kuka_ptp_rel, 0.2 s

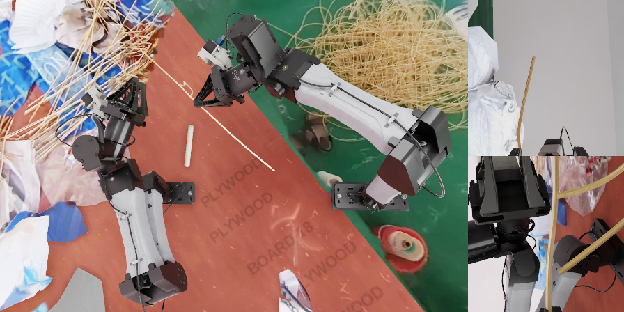R joints 50 104 88 -20 -55 60, 202 141 271, -32 89 -34, 12 -32 -94, 4. L joints 24 23 14 17 45 -96, 249 291 271, 93 -36 9, -8 5 100, 32. Camera -5 -6 844, 15 11 -98, 2 -99 -11

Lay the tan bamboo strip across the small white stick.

R: PTP_REL {A1 1.20, A2 1.47, A3 2.92, A4 -7.59, A5 3.63, A6 -10.21}
R: GRIP(0.0)
L: PTP_REL {A1 7.75, A2 -4.11, A3 -0.97, A4 -0.87, A5 7.73, A6 -2.33}
